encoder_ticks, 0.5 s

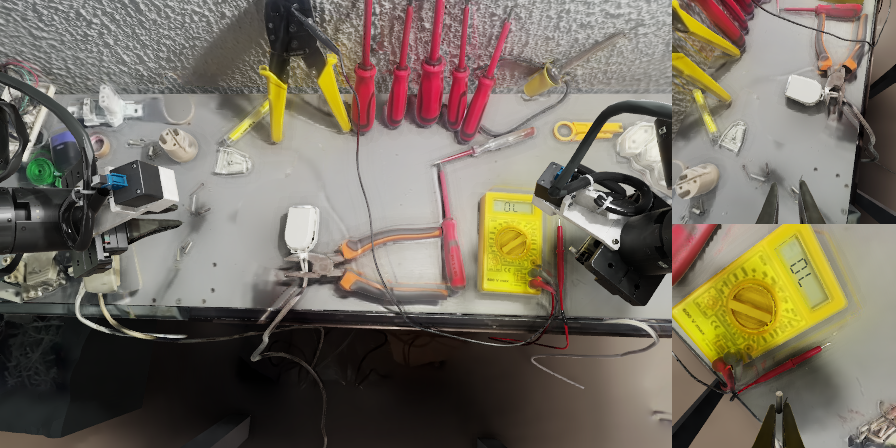R joints 9 114 86 -59 -8 -47, 375 -226 63, 3 15 -99, 83 -55 -5, 3. L joints 6 101 75 -51 40 74, 374 237 129, 24 -62 -75, -95 -31 -4, 13. Camera 276 23 609, 21 7 -98, 8 -100 -5
2152,3340,3025,1372,1963,1519,3,2112,3200,2898,1472,2508,2889,13

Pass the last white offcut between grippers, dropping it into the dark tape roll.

2208,3305,3074,1374,1807,1448,0,1984,3140,2760,1712,2644,2684,16
